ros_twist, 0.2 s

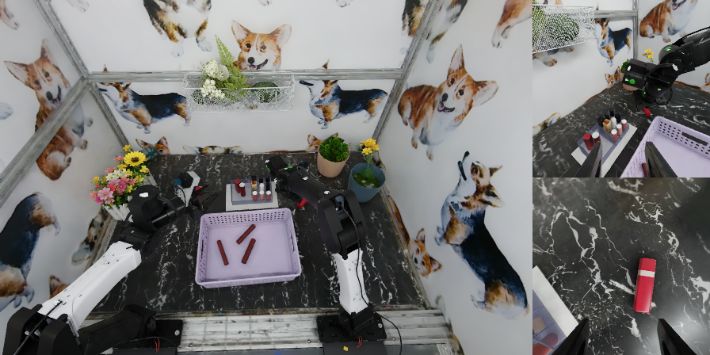R 458 -175 80, 42 -28 -86, -55 -83 0, 60. L 324 106 294, 63 -77 -11, -77 -63 -6, 38. Camera -129 -44 889, 64 -2 -77, -3 -100 0

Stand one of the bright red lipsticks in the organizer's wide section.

right_twist: {linear: {x: -0.009, y: -0.034, z: -0.026}, angular: {x: 0.00, y: 0.04, z: -0.18}}
right_gripper: {position: 0.060}
left_twist: {linear: {x: 0.000, y: 0.000, z: 0.000}, angular: {x: 0.00, y: 0.00, z: 0.00}}
left_gripper: {position: 0.038}
